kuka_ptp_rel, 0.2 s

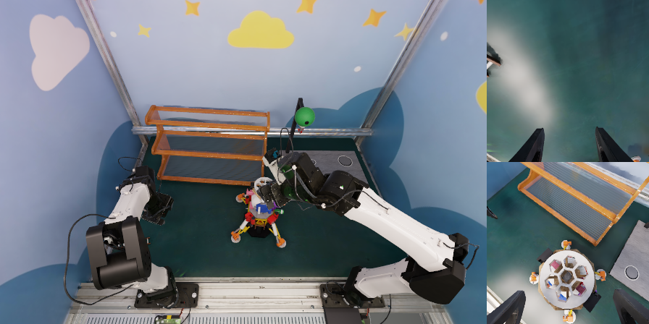R joints 53 78 87 -54 13 13, 250 -27 305, 58 40 -71, 58 -81 1, 88. L joints 15 84 55 -55 6 -58, 255 352 86, 13 -8 -99, 94 -30 15, 52. Camera -138 74 882, 64 -2 -77, 0 -100 2

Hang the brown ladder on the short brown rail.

R: GRIP(88.9)
L: PTP_REL {A1 2.41, A2 -0.50, A3 -1.57, A4 0.03, A5 -5.60, A6 -9.97}
L: GRIP(59.6)
